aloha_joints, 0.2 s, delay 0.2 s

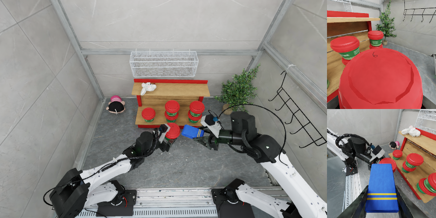R joints 31 55 70 -47 -32 -17, 188 -90 341, 36 82 -44, 91 -40 -1, 50. L joints -45 67 33 21 6 1, 261 19 212, 61 -76 -24, -78 -63 1, 77. Camera -118 64 879, 64 -1 -77, -1 -100 0
[-0.786, 1.168, 0.568, 0.360, 0.107, 0.021, 0.81, 0.532, 0.952, 1.229, -0.827, -0.551, -0.295, 0.53]

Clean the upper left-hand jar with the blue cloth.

[-0.783, 1.143, 0.588, 0.404, 0.118, 0.020, 0.38, 0.666, 1.095, 1.145, -0.609, -0.411, -0.235, 0.07]
